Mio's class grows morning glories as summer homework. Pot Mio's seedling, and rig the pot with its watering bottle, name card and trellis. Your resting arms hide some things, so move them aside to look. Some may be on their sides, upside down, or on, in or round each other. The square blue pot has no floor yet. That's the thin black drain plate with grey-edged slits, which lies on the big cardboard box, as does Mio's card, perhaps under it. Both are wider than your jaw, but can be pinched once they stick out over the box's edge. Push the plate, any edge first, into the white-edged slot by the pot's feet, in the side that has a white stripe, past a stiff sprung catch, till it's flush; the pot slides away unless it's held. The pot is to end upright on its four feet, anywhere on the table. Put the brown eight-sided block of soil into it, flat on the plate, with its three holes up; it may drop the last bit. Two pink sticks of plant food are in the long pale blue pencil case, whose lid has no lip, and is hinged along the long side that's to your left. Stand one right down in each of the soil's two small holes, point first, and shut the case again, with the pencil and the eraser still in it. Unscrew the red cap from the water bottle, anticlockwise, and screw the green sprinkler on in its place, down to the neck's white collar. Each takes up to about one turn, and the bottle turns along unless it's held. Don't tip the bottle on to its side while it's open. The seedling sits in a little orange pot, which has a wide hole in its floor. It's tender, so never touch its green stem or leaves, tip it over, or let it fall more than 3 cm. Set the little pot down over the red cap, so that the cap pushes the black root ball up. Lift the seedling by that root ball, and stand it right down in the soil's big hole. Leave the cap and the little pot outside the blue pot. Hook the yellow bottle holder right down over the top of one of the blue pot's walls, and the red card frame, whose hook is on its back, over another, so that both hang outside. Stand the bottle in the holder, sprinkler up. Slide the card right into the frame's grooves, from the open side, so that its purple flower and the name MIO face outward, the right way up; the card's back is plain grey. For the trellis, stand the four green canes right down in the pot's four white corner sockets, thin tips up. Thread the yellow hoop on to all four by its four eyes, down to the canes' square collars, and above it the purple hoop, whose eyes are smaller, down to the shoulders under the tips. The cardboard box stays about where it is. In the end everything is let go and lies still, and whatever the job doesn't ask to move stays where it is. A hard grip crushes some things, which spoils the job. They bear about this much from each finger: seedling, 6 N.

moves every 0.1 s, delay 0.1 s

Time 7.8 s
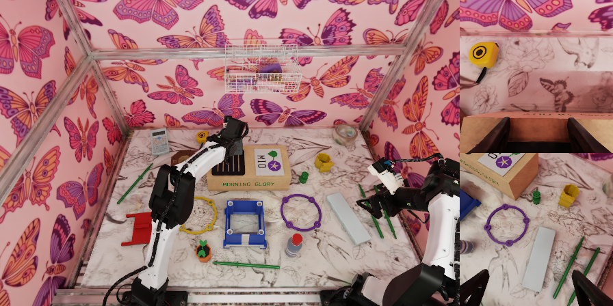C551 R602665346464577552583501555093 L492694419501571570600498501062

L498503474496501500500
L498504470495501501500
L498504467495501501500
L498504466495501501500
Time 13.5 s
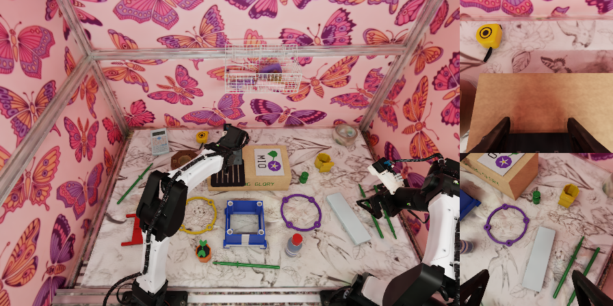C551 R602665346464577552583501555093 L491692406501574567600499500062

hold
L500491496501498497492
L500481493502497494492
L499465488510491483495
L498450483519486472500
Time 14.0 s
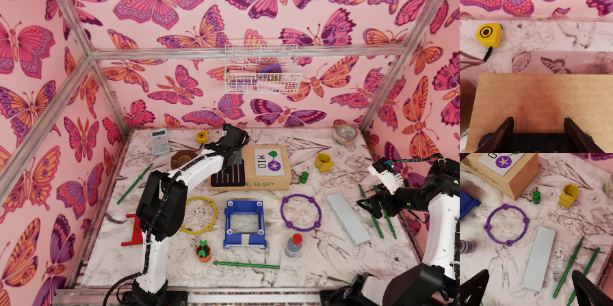C551 R602665346464577552583501555093 L491692405501574567600496502054

L495443473522483464500
L497439470524482460500
L498444469522483457500
L497452468519484457500
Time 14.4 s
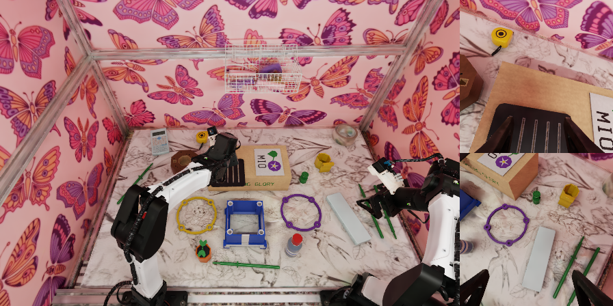C551 R602665346464577552583501555093 L488682397507563578595471514054

L496458468517486456500
L495461468516488455500
L495467467516489453500
L495471467517491452500
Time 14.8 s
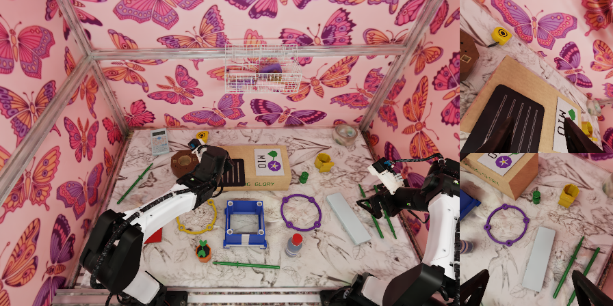C551 R602665346464577552583501555093 L486673385516543589569431521054

L496482468518493451500
L496491470519494451500
L496503474517496456500
L497508477516498460500
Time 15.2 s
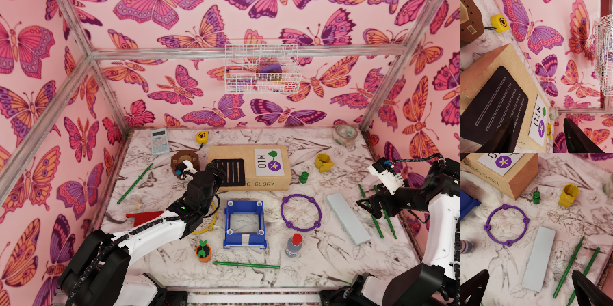C551 R602665346464577552583501555093 L485675375521525594533407517054

L498510481515499465500
L499515482514500469500
L500514485510500477500
L500511487507501483500
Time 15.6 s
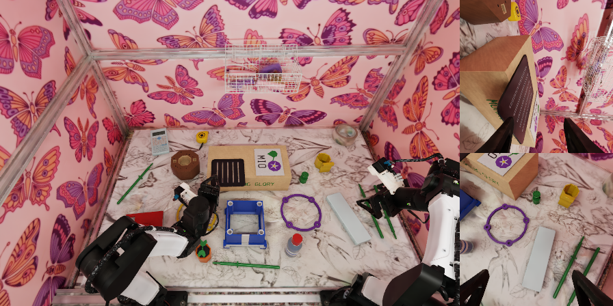C551 R602665346464577552583501555093 L484686371522515596508401513054

L501502490504501490500
L501503492501502495500
L502501493500503498500
L502502493
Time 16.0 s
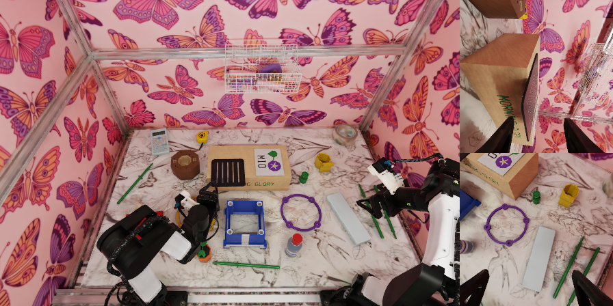C551 R602665346464577552583501555093 L484692369522511597498401512054

L502502493
L501503493
L502502493
L502502493
L502501494
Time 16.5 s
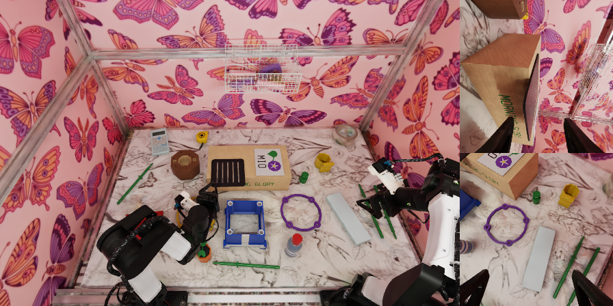C551 R602665346464577552583501555093 L483693368522512597497401513054

L503498496
L503497498
L503496499
L502497499
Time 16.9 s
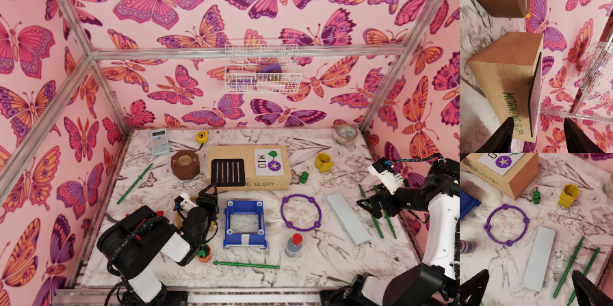C551 R602665346464577552583501555093 L484693367524512596498401513054

L501497500
L499498500
hold
hold
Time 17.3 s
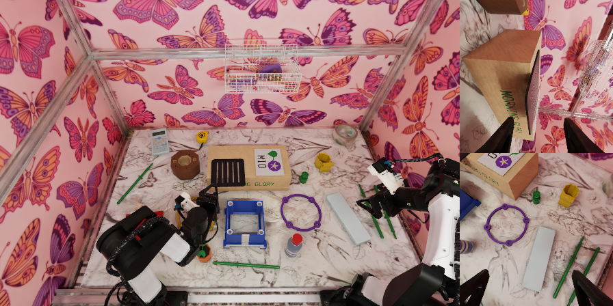C551 R602665346464577552583501555093 L484693367524511596497401512054

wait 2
L501500504
L502499507501501500500
L504501515
L507503522500502501500
L505504524500500501500
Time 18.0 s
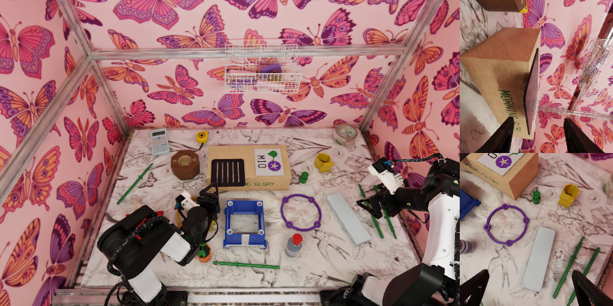C551 R602665346464577552583501555093 L485692368526511596497401512054

L503503520
L502504512
L501504508
L501503506
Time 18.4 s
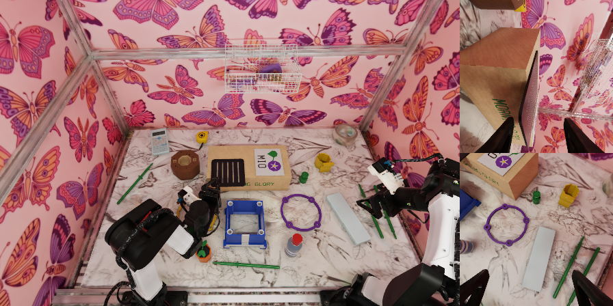C551 R602665346464577552583501555093 L486693373526510596497401511054

L500503506
L500503506
L500503506
L500503505
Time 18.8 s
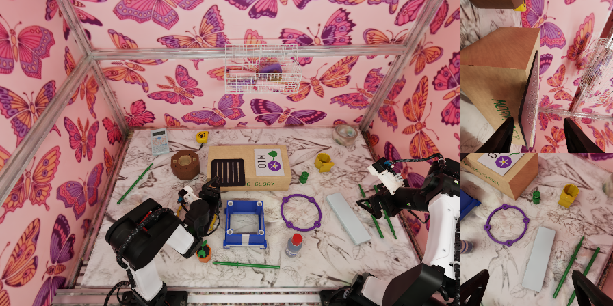C551 R602665346464577552583501555093 L486693373526510596497401511054

L500502503
hold
hold
hold
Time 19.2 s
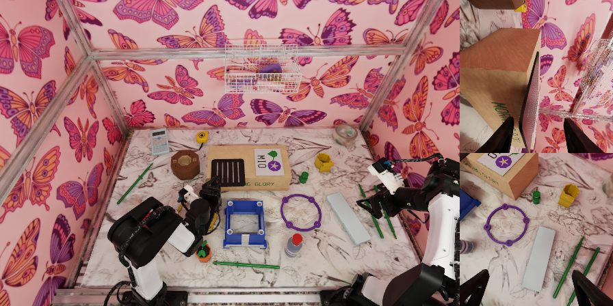C551 R602665346464577552583501555093 L486693374526511596498401512054

L500501500500499501460
L500501500500499500460
L500501500500499500466
L500499499500500500486
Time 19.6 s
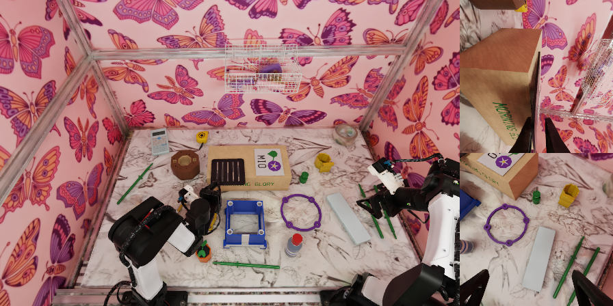C551 R602665346464577552583501555093 L486694374526511596498401512009

L500498499
hold
hold
hold
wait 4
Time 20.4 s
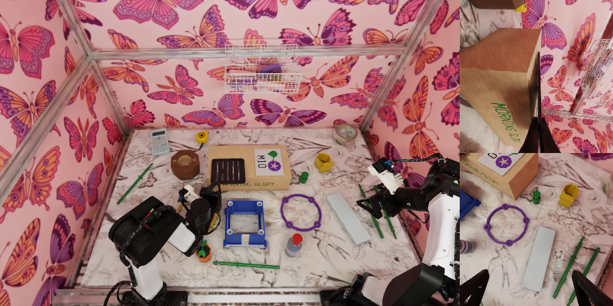C551 R602665346464577552583501555093 L486693374526511596498401512003

R495501502500498499460 L499499499498500501498
R489502503500496498460 L498497498496500502498
R476506506500492497460 L498495494491502507498
R464509509500489495475 L498494489487505512498
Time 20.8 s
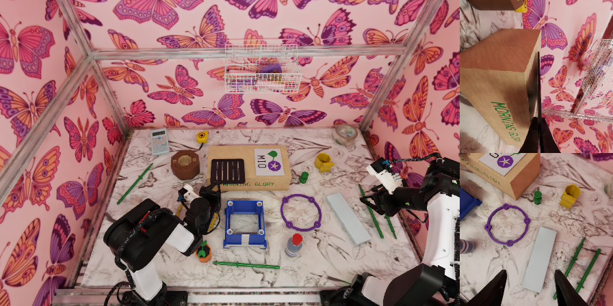C551 R600665346463578551582501558049 L486692374526513596499401514003

R449511512501484494484 L498488486486508514498
R439512516502482493500 L499485485485510515498
R432513518502481494500 L498483484485511516498
R429515519501481495500 L497483483484511517498
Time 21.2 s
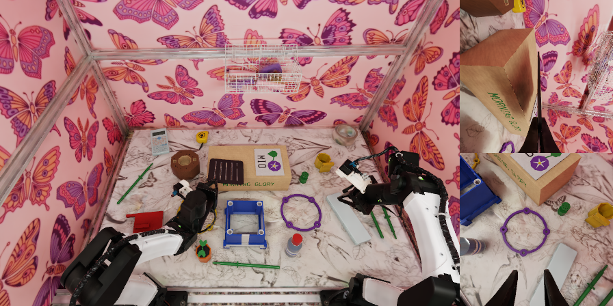C551 R580670349456580540566499575030 L484684369529524593510403522003

R428516520500481496500 L497483479484513517498
R426517519500481496500 L497482476483515516498
R425514519501481497500 L498484466481521513498
R423508521503480497500 L499484459480526510498
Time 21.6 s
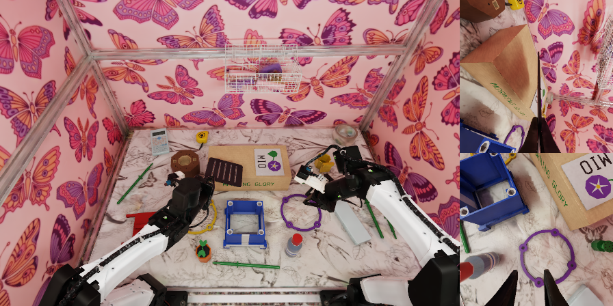C551 R558678351451584523545502589030 L482674365533536587524407529003

R423506522504479498500 L500488447478533504498
R423508520504479498500 L502491437477539499498
R433508516504481498500 L502495432477541493498
R443507513504483498500 L503496430478542489498
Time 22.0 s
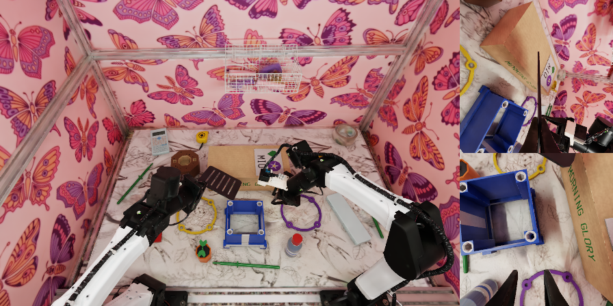C551 R529685355450587504518505598030 L477666351551553568539416537003

R460502511505487499500 L502498431478540486498
R472499509505491500500 L501498432478538485498
R485496505504495500500 L501497462490526492498
R491494504504497500500 L500495490503516499498
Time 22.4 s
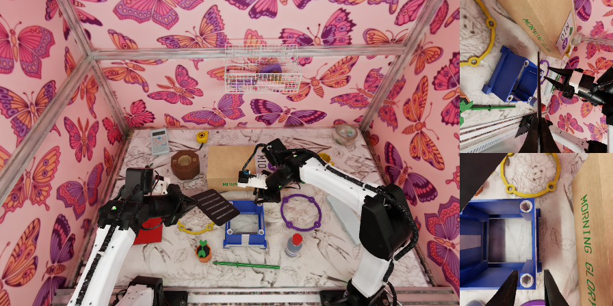C551 R516688358451587499505504600030 L471666335570560538545421542003

R494494504503498500500 L503494502508509500498
R495495504503498500500 L504490503507506499498
R495495503503498500500 L504491503504504498498
R495496503503498500500 L504491502503503497498
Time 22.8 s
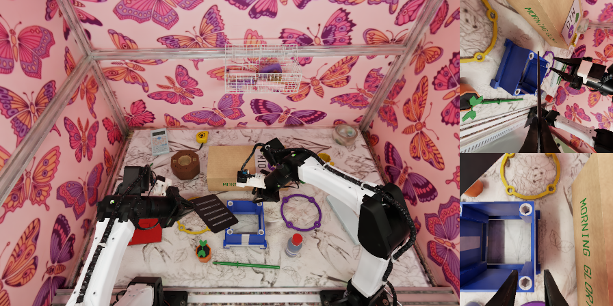C551 R516688358451587499504503600030 L470668334572561533550421536003

R496496502 L504491502502502497498
R497498502 L504491502502502497498
L504492502502502497498
L504494501501502497498
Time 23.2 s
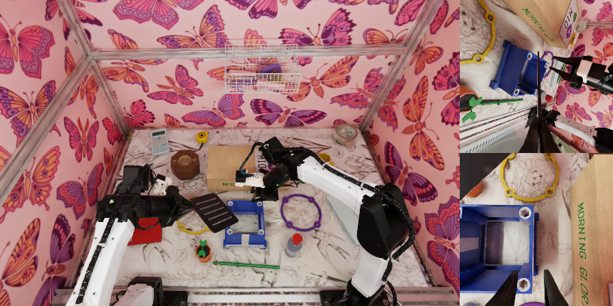C551 R515687358451587500503501600030 L470666334572560534550421534003

L503497501
L502499500
hold
hold
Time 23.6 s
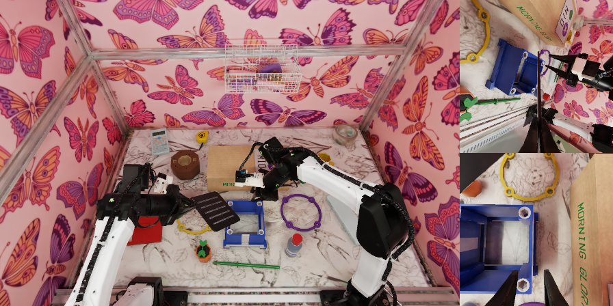C551 R514687359452587500502501600029 L471665334574559533549419533003

hold
hold
R497502501500501501500 L499502479490507496498
R494506502 L499504459480514492498
R488514504501501502500 L496506463483514494498
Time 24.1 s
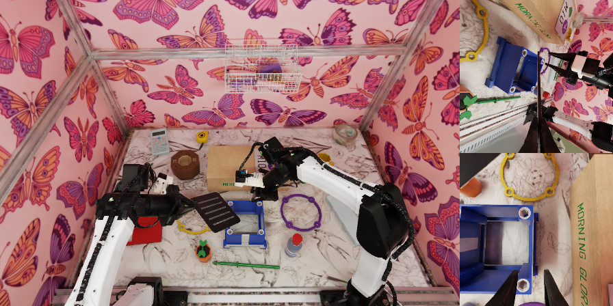C551 R514687359451587501502501600029 L471665333576558530549419533003

R483521505502501502500 L496507473490513498498
R483526503 L497505485498509500498
R485530501 L498500493503505501498
R491527499498502500500 L499500495
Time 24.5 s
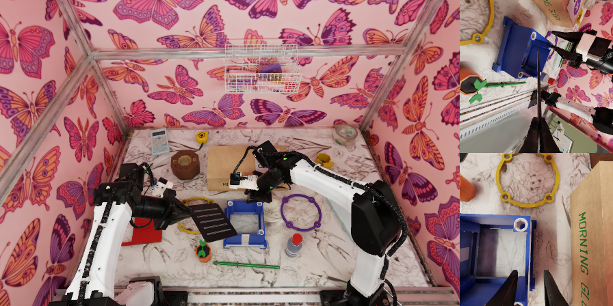C551 R510691359450587502501499600029 L469667328579559517551421535003

R495523498497502499500 L500501495
R499515498497503499500 L500501495
R501510497498502499500 L500501495
R502508497 L500501495497500499498
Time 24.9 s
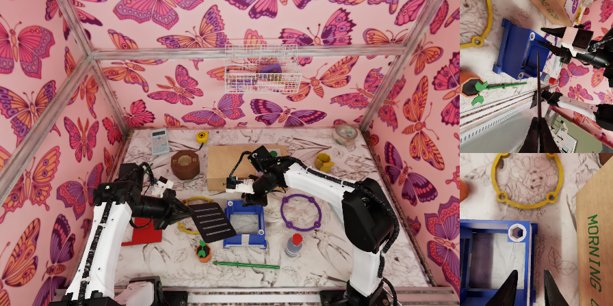C551 R507697359450587501501500600029 L469667328579559517552421531003

R503508497 L500501495497500499498
R503508497 L500501495497500499498
R503508497 L500501495497500499498
R503506497 L500501496
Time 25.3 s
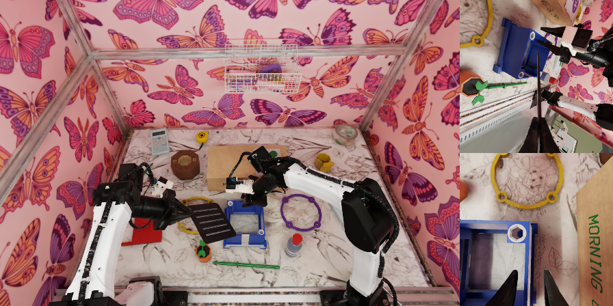C551 R507697359451587501502500600029 L469667328579559517552421531003

R501503499 L500500497
L501500499
hold
hold
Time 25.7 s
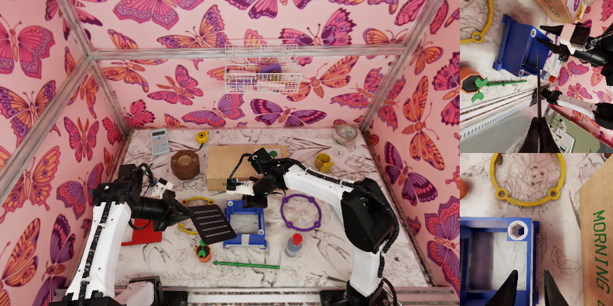C551 R507699359451587500502501600029 L469667327579559516552421532003

hold
R500500499500500500470
R500500500500500500470
R500500500500500500489
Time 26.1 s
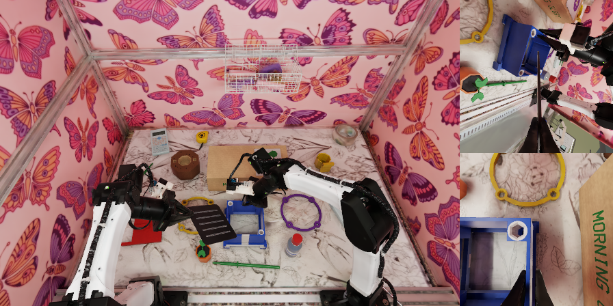C551 R507699359451587500503501600011 L469667327579559516552421532003

hold
hold
hold
hold
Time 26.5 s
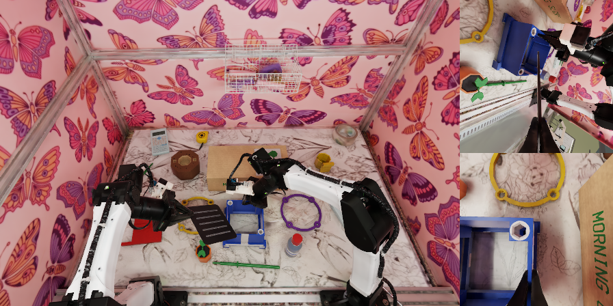C551 R507699359451587501503501600003 L469667327579559516552421533003

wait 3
R502496498499501500497
R503491497498501499497
R508487500501511499497
R512482505503520498497
R521480504504532497497
R526477504504540497497
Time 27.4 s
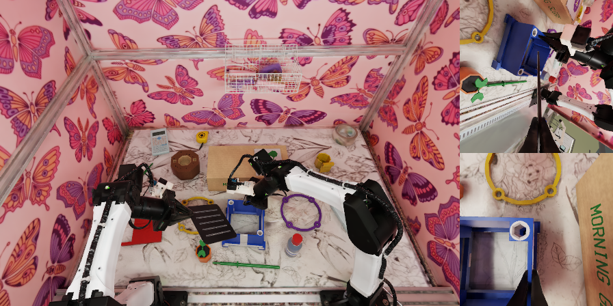C551 R508698358452588503508501600004 L469667327579559516552421533003

R528476503504544498497
R526475504505546499497
R523476507506547502497
R522477509508548504497
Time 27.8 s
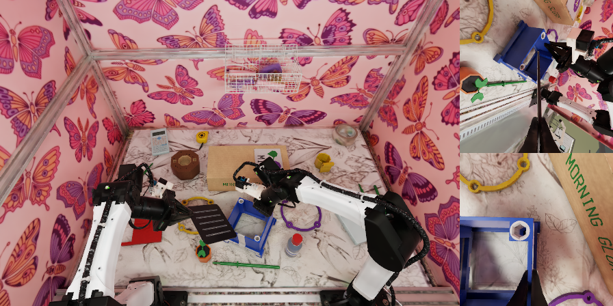C551 R519696355466592520548499588003 L469667327579559516552421533003

R518483511509545509497
R512487514511542513497
R506490514504531520497
R502491513497520525497
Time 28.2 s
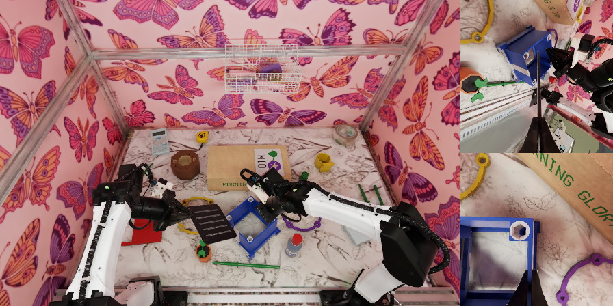C551 R525697352474591532578500563004 L469667327579559516552421533003

R502489513493511528497
R503489512489505529497
R502490510489501528497
R502491508489498528497
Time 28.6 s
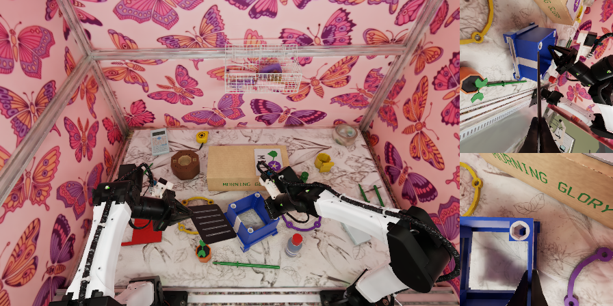C551 R530698354462587531584519551003 L469667327579559516552421533003

R502494506490497526497
R502495506491497525497
R501497506492496524497 L504503505502500501498
R501498506492496523497 L508507511504500501498
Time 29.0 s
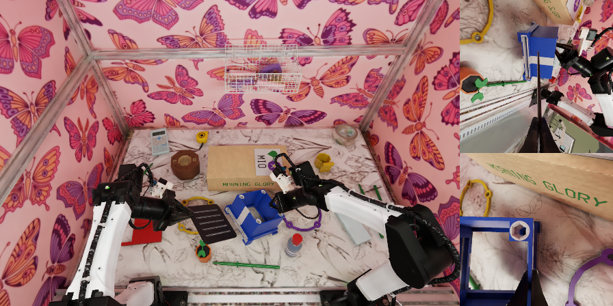C551 R534700357442579522578546543004 L469667327579559516552421533003

R502500505494496519497 L516513519506500501498
R502502504495497515497 L520519524507499501498
R502502502497498509497 L519520519503498501498
R502502502499499504497 L514518514500497502498
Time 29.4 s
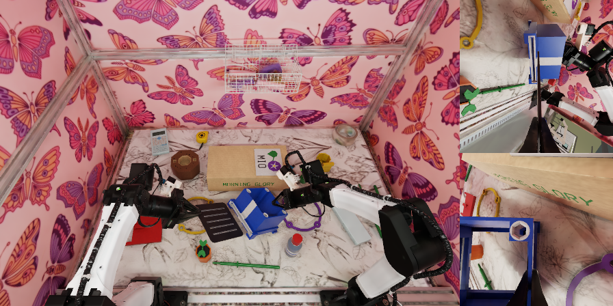C551 R537701359431570517570560539004 L474670330581557515551419529003

L506513508498496502498
L501511502496497502498
L498509500497497503498
L498508500498498503498
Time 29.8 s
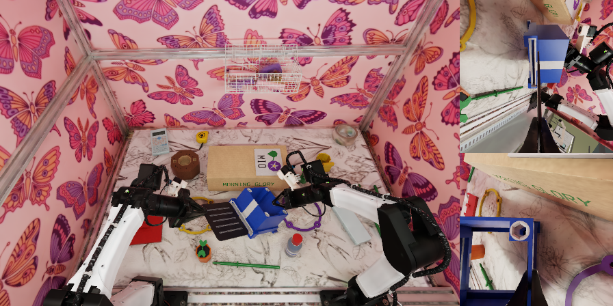C551 R537702360429569516568562539004 L478672332581556515550419531003

L498508500498498503498
L498508500499499503498
L498508500499499503498
L498508500499499503498
